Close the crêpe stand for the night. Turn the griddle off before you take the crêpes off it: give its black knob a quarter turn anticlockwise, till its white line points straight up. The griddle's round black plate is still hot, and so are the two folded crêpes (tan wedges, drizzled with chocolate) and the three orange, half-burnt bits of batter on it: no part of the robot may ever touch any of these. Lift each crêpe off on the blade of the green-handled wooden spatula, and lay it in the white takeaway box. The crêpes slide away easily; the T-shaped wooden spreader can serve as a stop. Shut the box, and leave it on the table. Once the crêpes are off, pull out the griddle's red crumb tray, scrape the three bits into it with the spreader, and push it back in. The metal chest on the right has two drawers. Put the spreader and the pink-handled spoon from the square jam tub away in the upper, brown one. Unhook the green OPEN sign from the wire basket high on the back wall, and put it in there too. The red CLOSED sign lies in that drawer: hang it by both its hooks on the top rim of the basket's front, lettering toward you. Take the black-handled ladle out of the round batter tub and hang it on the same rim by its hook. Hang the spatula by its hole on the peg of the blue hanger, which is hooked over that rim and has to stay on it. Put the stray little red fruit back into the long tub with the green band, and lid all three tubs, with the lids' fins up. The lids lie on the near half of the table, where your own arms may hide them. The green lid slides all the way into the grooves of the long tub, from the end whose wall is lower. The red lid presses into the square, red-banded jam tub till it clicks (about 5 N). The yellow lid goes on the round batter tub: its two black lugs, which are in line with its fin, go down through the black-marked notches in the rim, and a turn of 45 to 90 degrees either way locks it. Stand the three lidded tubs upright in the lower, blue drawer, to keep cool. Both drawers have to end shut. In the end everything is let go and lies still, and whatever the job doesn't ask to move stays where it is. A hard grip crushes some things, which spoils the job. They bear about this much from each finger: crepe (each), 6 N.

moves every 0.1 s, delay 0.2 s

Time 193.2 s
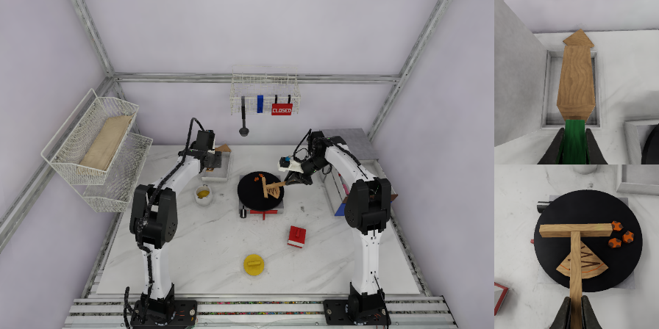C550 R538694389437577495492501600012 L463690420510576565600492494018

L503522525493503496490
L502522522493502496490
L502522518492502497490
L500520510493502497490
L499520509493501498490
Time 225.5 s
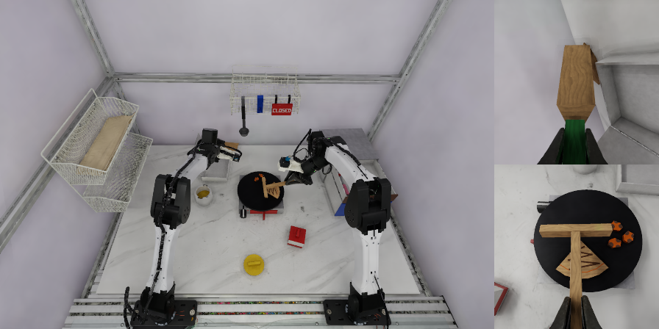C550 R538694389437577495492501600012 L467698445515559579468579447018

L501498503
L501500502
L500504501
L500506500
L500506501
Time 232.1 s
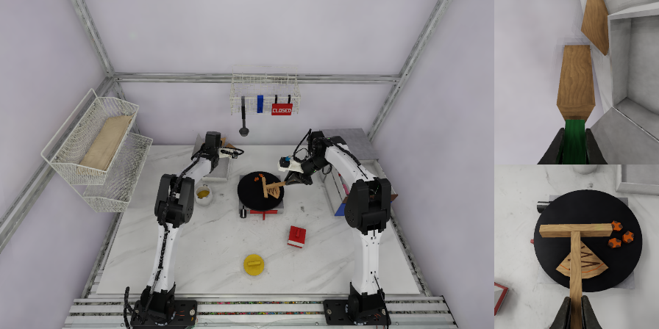C550 R538694389437577495492501600012 L458699449489550586475582449018

L503503498
L503503498
L504502497
L506502496
L507502495
L508502494
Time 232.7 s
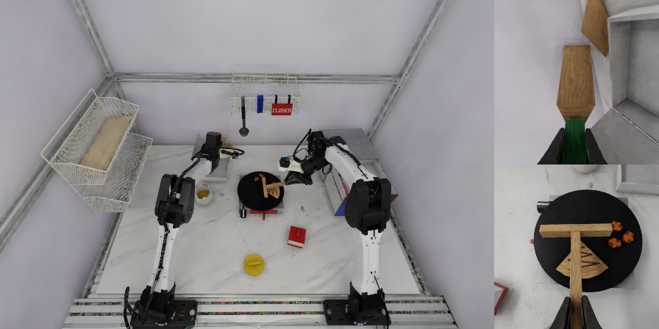C550 R538694389437577495492501600012 L459700449488550586475582449018

L509501493
L509501492
L510501491497503500490
L512500490497505500490
L512499489496506500490
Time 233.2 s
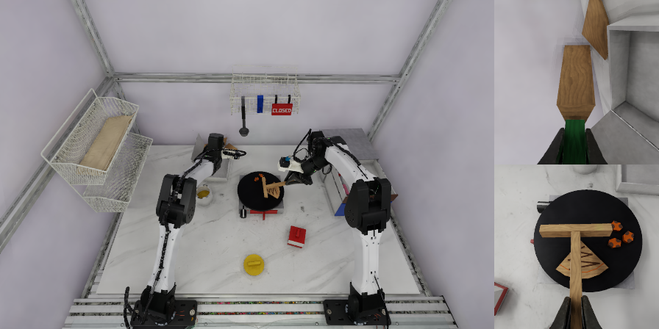C550 R538694389437577495492501600012 L460700449487548587476583450018

L513498488495508500490
L514497488494509501490
L515497487493510501490
L516497487493511501490
L516497487492512502490
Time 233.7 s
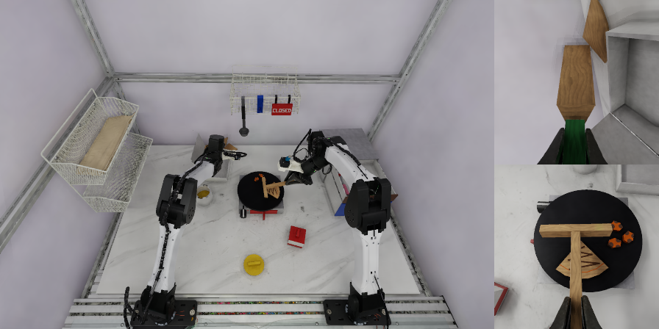C550 R538694389437577495492501600012 L461701449489547588476584452018

L516498487492512502490
L516498486492513502490
L516498486492512502490
L515498486492512502490
L513499486492512502490
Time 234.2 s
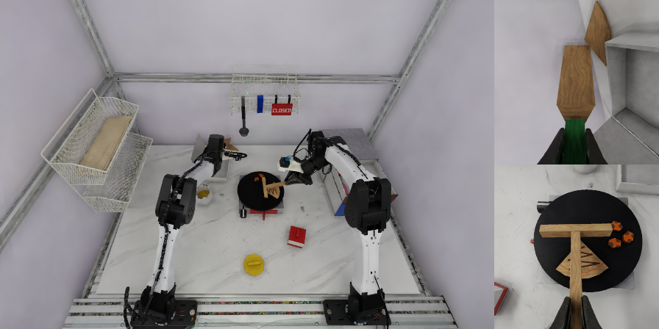C550 R538694389437577495492501600012 L464700448495548588473584452018

L513499486492512502490
L513499486492511502490
L512499486492511502490
L511499486493511502490
L511499485492511502490
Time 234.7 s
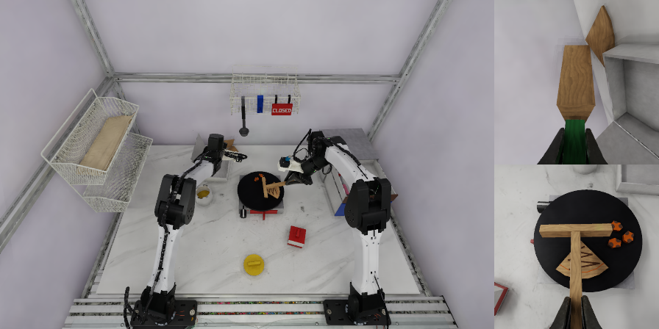C550 R538694389437577495492501600012 L466699447500549587469583453018

L510499485492511503490
L510499486493510503490
L508499486493509502490
L506500487493507502490
L505499487493507502490
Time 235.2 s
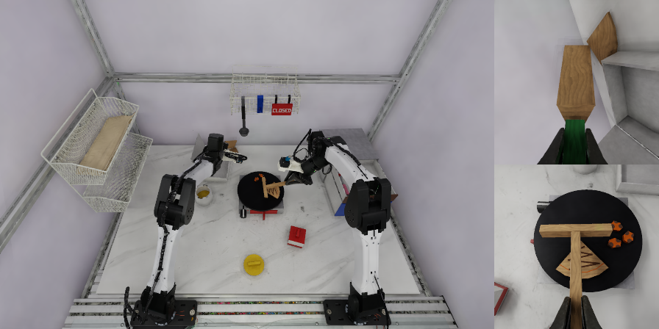C550 R538694389437577495492501600012 L468699447505550586466582454018

L505499488493506502490
L504497489493506502490
L502496491494505502490
L499496495495503501490
L497494498496501501490
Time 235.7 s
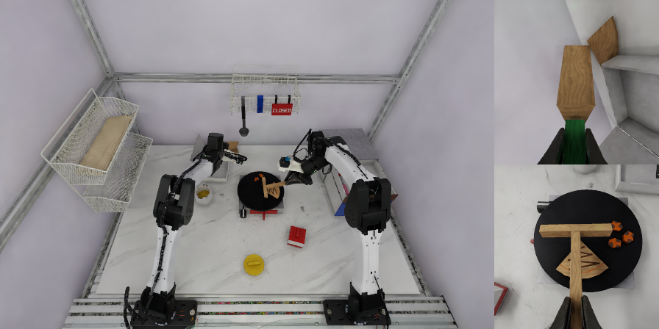C550 R538694389437577495492501600012 L470698445509553585463581453018

L496495499497501501490
L497495499
L497496499
L497496499
L497496499
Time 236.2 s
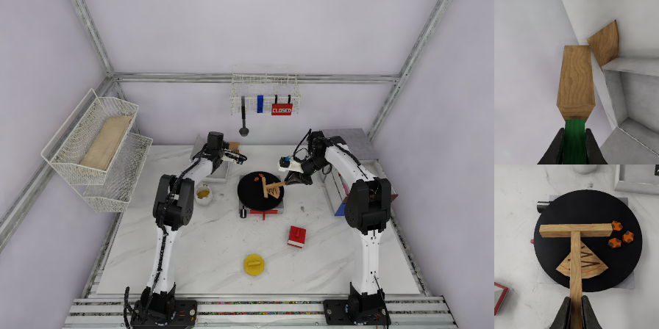C550 R538694389437577495492501600012 L470698445509554584463580453018

L497496499
L498496499
L498497499
L498498499
L497498500
L497498500
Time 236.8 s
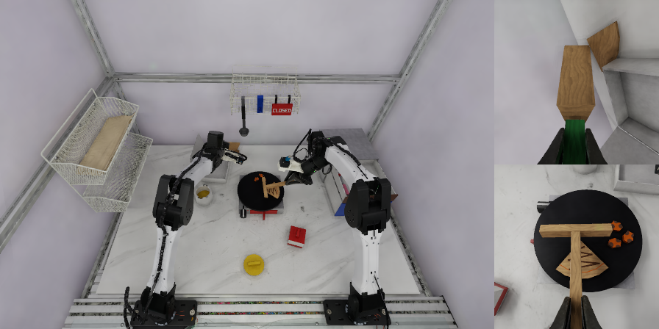C550 R538694389437577495492501600012 L470697444510555583462579452018

L497498501
L498498501
L498499501
L498498501
L498499501
L498499501
L498498501
L498499501
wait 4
L500498501500499501490
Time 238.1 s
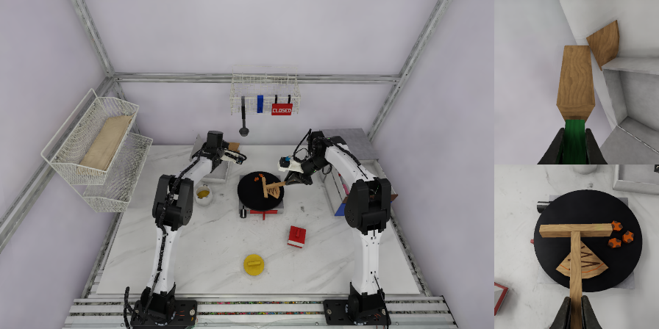C550 R538694389437577495492501600012 L470697444510556582462579451018

L499497502
L499497503499499502490
L500496504
L500497505499499502490
L500498506
L500499507500499501490
L501503507499499501490
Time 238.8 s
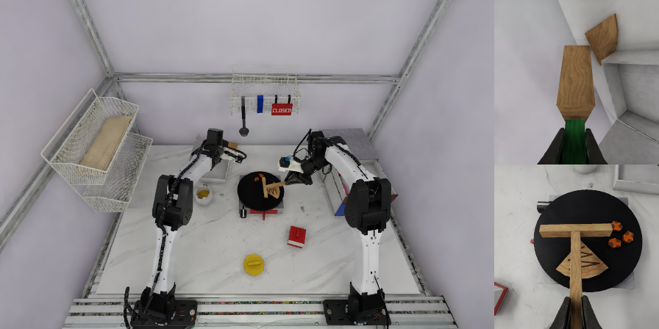C550 R538694389437577495492501600012 L469695444507558581460576449018

L501506507
L501509508499499502490
L501515507498499502490
L501517508497499502490
L502516507497499502490
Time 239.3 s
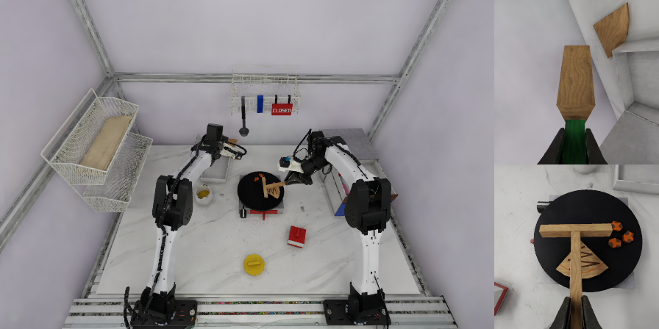C550 R538694389437577495492501600012 L468691445505559581459575448018

L502515508
L502514507498499502490
L502515507
L502515507
L502516507498499501490
